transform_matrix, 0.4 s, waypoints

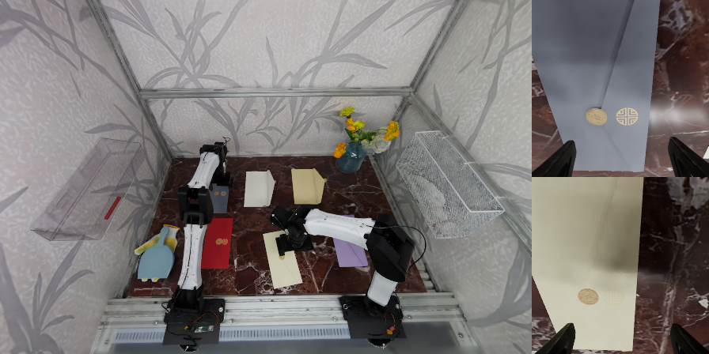R 189 -45 52, -3 3 -100, 17 -99 -3, 83. L 493 265 49, 0 4 -100, -1 -100 -4, 83. Camera -120 60 886, 63 -1 -78, -2 -100 0
right matrix: 0.985 0.168 -0.026 0.189 0.169 -0.985 0.026 -0.045 -0.021 -0.030 -0.999 0.052; gripper: 0.083
left matrix: 1.000 -0.012 0.002 0.493 -0.012 -0.999 0.041 0.265 0.002 -0.041 -0.999 0.049; gripper: 0.083

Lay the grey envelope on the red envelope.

right matrix: 0.987 0.162 -0.015 0.188 0.162 -0.986 0.025 -0.033 -0.011 -0.027 -1.000 0.048; gripper: 0.084
left matrix: 1.000 -0.012 -0.016 0.491 -0.012 -1.000 0.023 0.263 -0.016 -0.023 -1.000 0.044; gripper: 0.084
